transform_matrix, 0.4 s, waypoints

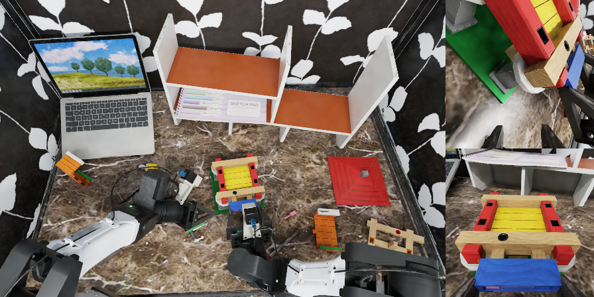R 238 -30 82, 96 12 -26, 12 -99 0, 73. L 242 77 65, 13 -79 -59, -48 -58 66, 38. Camera 22 40 818, 49 -2 -87, -3 -100 1
right matrix: 0.259 0.122 0.958 0.238 0.036 -0.993 0.117 -0.030 0.965 0.004 -0.261 0.082; gripper: 0.073
left matrix: 0.868 -0.480 0.131 0.242 -0.198 -0.575 -0.794 0.077 0.456 0.663 -0.594 0.065; gripper: 0.038

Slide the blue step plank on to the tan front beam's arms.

right matrix: 0.254 0.120 0.960 0.241 0.030 -0.993 0.116 -0.030 0.967 0.000 -0.256 0.084; gripper: 0.059
left matrix: 0.867 -0.480 0.132 0.242 -0.198 -0.575 -0.794 0.077 0.457 0.662 -0.594 0.065
